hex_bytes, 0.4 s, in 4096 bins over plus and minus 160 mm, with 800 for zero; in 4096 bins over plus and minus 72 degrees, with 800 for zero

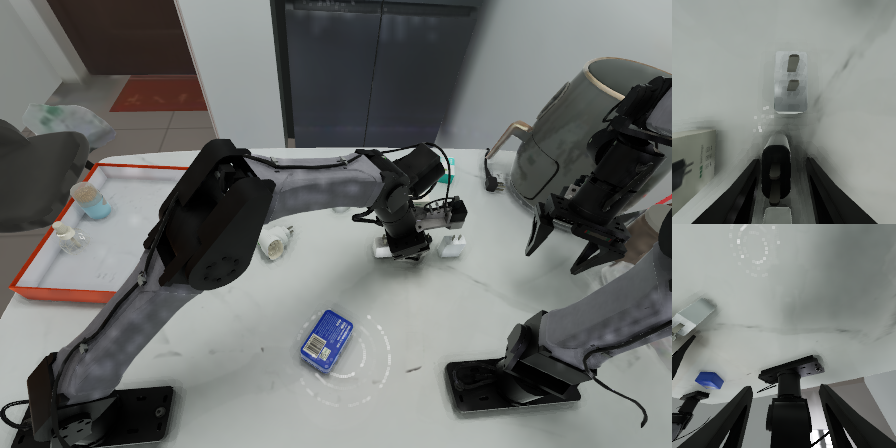R 376 437 276, -17 94 -29, 89 2 -45, 70. L 182 544 359, 47 88 3, 10 -2 -100, 50. Camera 563, 3 79 61, 100 -4 0

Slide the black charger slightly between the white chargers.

8008008008008008003D58498136CE7FD7FB7FB724
